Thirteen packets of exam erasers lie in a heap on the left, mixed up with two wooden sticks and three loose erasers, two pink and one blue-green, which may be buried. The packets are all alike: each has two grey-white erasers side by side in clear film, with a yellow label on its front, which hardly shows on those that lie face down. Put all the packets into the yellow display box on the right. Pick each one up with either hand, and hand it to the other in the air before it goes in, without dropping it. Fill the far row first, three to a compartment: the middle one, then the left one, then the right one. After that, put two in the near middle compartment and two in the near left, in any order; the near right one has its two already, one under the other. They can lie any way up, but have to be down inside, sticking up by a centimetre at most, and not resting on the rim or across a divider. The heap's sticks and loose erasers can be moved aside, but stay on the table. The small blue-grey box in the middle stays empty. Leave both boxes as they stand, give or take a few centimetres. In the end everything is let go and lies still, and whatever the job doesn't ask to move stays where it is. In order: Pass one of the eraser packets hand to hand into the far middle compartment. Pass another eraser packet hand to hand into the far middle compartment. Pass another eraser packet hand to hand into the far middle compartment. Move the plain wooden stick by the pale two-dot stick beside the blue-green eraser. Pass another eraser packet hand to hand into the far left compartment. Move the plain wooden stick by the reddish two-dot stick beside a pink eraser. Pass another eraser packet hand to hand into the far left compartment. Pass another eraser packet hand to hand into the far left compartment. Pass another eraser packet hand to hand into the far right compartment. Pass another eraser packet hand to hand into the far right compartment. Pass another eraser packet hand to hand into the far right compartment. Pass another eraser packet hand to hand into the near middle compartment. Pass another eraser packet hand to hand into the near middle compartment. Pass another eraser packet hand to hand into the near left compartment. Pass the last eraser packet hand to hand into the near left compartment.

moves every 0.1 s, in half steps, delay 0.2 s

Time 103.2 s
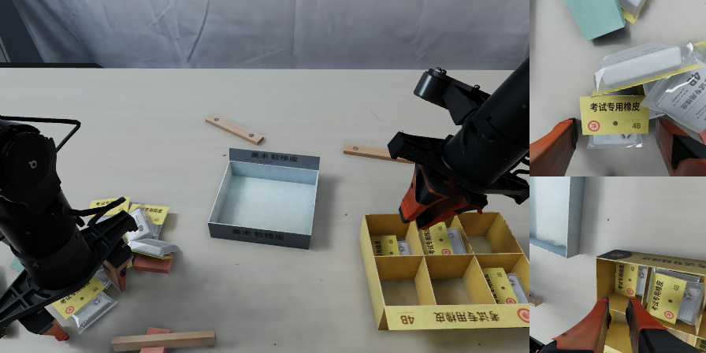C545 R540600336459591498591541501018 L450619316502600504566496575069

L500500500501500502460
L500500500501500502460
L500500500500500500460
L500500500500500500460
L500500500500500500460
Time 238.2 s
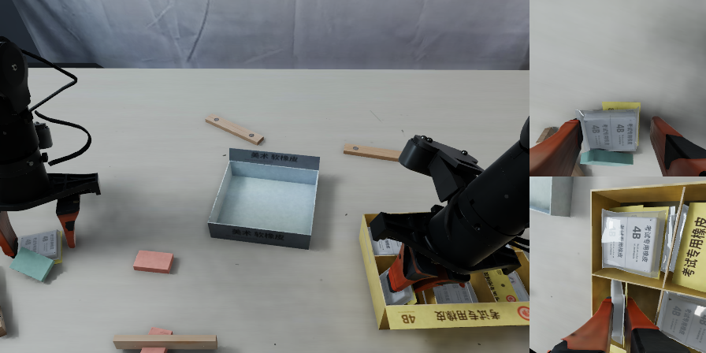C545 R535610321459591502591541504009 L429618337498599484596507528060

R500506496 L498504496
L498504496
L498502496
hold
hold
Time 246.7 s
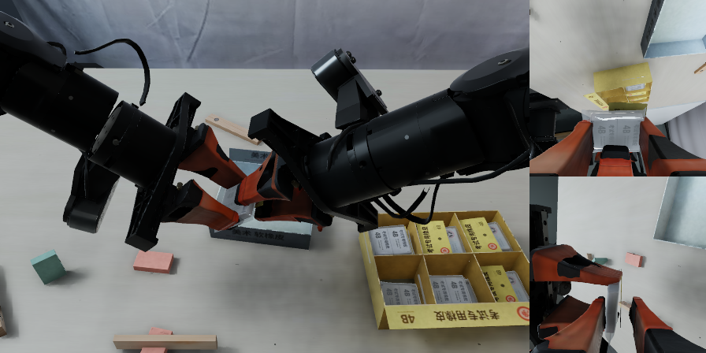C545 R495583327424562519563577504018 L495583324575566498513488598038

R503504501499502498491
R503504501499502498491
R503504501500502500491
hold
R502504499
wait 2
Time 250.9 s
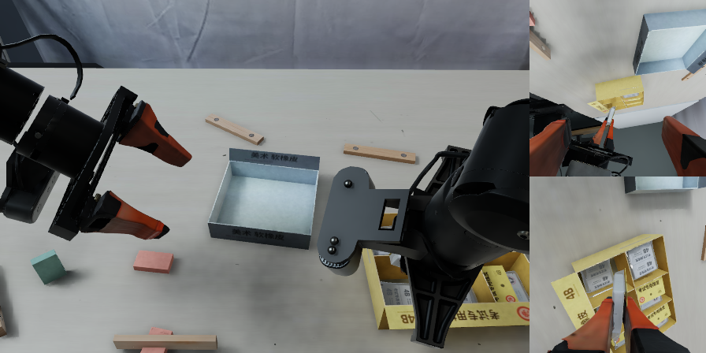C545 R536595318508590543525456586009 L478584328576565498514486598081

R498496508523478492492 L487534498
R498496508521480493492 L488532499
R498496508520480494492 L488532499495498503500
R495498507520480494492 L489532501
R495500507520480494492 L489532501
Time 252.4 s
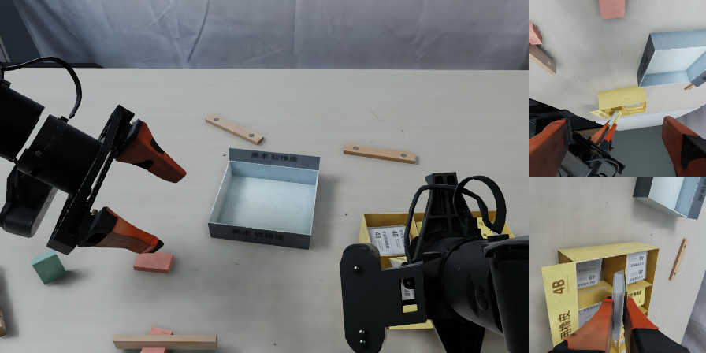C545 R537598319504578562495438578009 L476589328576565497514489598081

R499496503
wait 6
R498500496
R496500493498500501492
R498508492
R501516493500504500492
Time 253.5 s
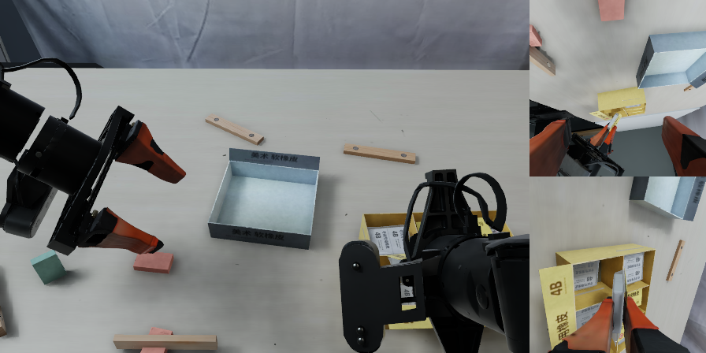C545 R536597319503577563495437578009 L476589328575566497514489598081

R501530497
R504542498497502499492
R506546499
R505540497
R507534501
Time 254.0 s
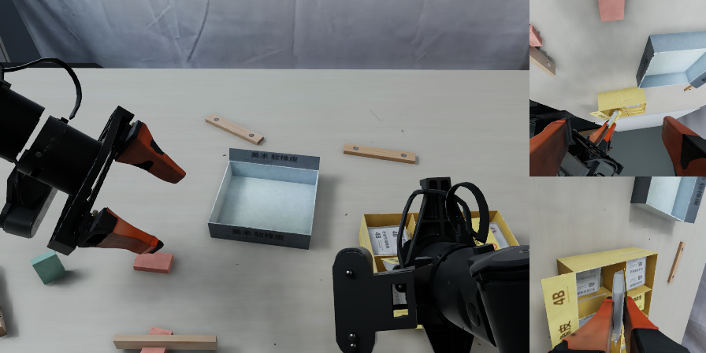C545 R535599319502577564496436577009 L476589328575566497514489598081

R510530502
R510530502
R510530502
R510530502
R511524499
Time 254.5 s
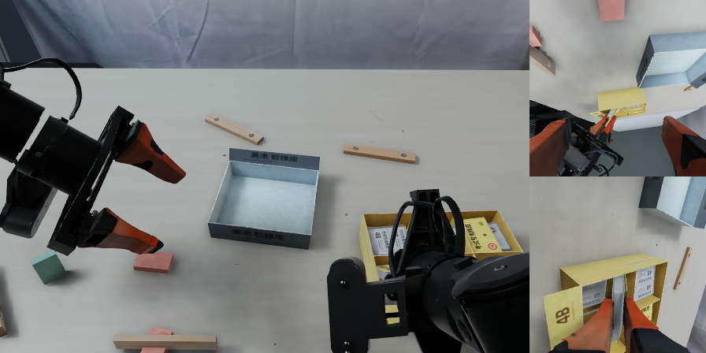C545 R534604320501577564496436577009 L476590328575566497514489598081

R510520497
R511516494
R511514494
R511514494
R511514494
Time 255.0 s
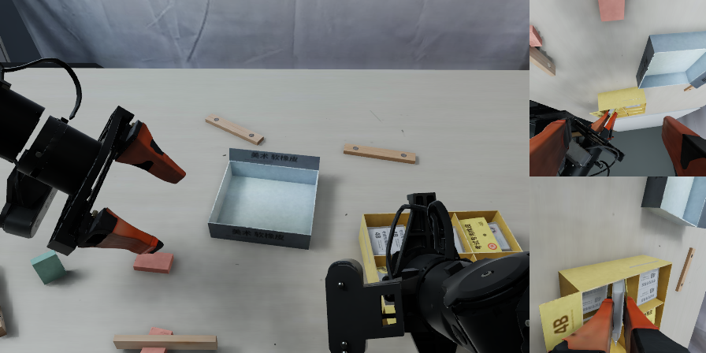C545 R534605321501577564496436577009 L476590328575566497514489598081

R511512494
R507508496
R504504500
hold
hold
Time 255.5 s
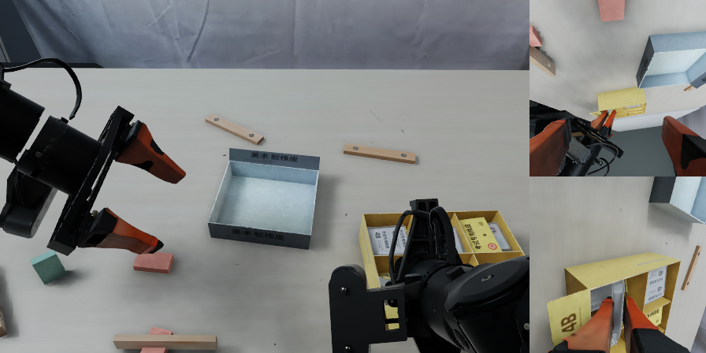C545 R535607320502578563496438578009 L476590328575566497514489598081

hold
R499498498500500500514
R499498498500500500510
R501486488500500500505
R499474478
R499446464
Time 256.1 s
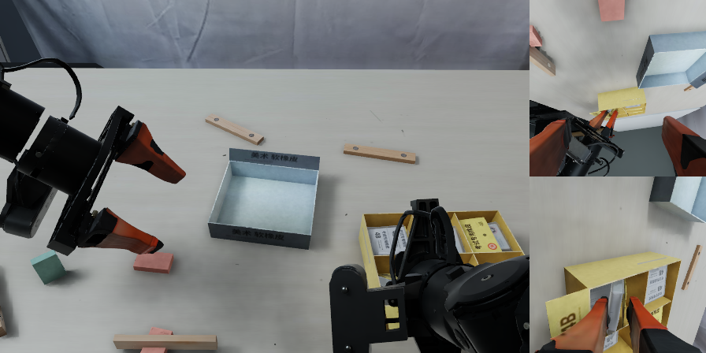C545 R535607320502578562496438578019 L476590328575566497514489598081

R502426453
R505444466
R504470482
R500486496
R497488499
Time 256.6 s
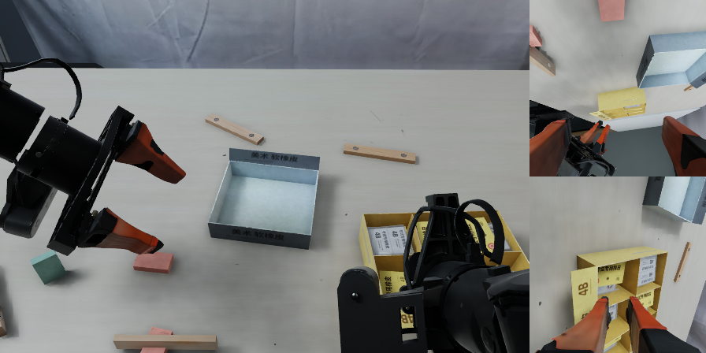C545 R535598314502578562496438578018 L476590328575566497514489598081

R496488500
R496488500
R496492502
R498496501
hold
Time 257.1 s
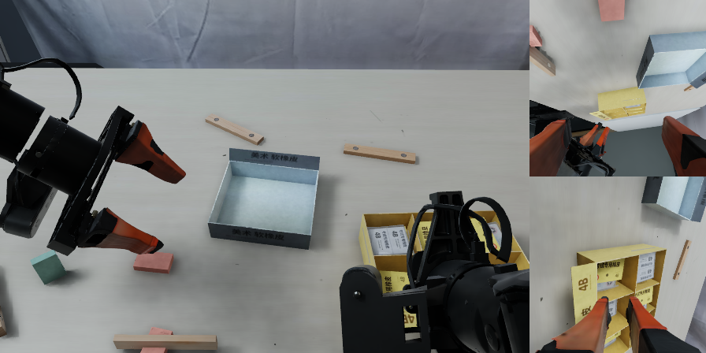C545 R536597314503578562496438578018 L476590328575566497514489598081

hold
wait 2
R498458488500500500540
R499418476500500500540
R501432477499500498527
R506470486496500497508
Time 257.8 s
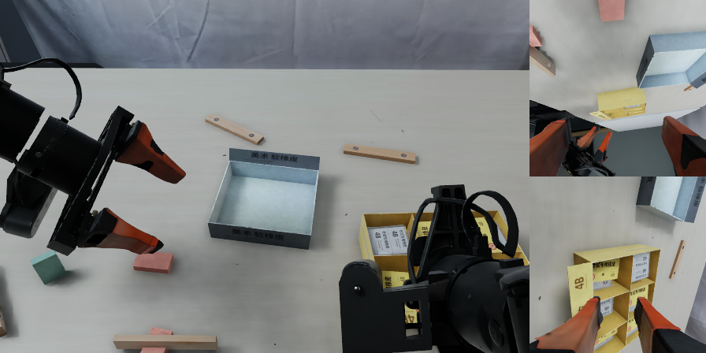C545 R535595313502577563497437577033 L476590328575566497514489598081

R505498493
R504502498
hold
hold
hold
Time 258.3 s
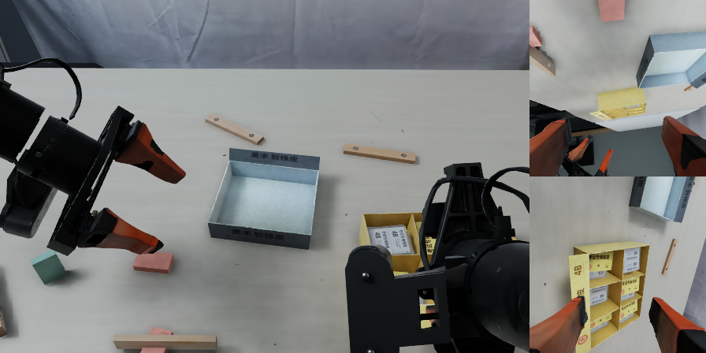C545 R535587310503578563496438578060 L476590328575566497514489598081

hold
hold
hold
hold
hold
hold
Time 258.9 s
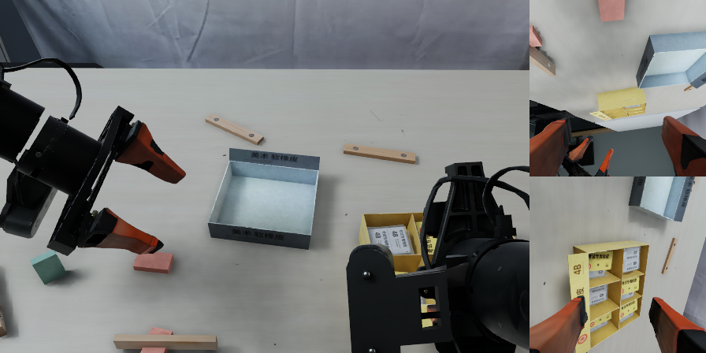C545 R535587311503578563496438578060 L476590328575566497514489598081

hold
hold
hold
hold
hold
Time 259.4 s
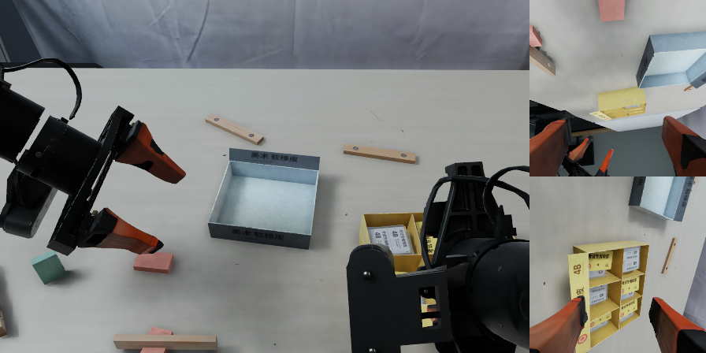C545 R535587311503578563496438578060 L476590328575566497514489598081

done
